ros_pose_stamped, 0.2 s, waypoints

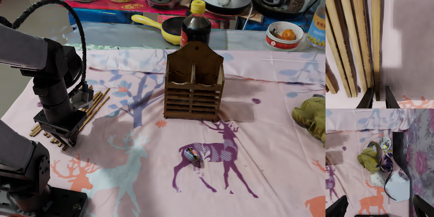R 278 -354 297, 43 0 -90, 1 -100 0, 93. L 160 312 13, -1 1 -100, -19 -98 0, 20. Camera -238 1 554, 71 14 -69, 19 -98 0
right_pose: {position: {x: 0.2779, y: -0.3537, z: 0.2973}, orientation: {x: 0.975, y: 0.006, z: 0.222, w: 0.000}}
right_gripper: {position: 0.0932}
left_pose: {position: {x: 0.1605, y: 0.3121, z: 0.0131}, orientation: {x: -0.995, y: 0.097, z: 0.007, w: 0.002}}
left_gripper: {position: 0.0204}

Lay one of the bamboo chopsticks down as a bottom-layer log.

right_pose: {position: {x: 0.2779, y: -0.3536, z: 0.2974}, orientation: {x: 0.975, y: 0.006, z: 0.222, w: 0.000}}
left_pose: {position: {x: 0.1671, y: 0.3100, z: 0.0141}, orientation: {x: -0.996, y: 0.094, z: -0.004, w: -0.002}}
left_gripper: {position: 0.0075}
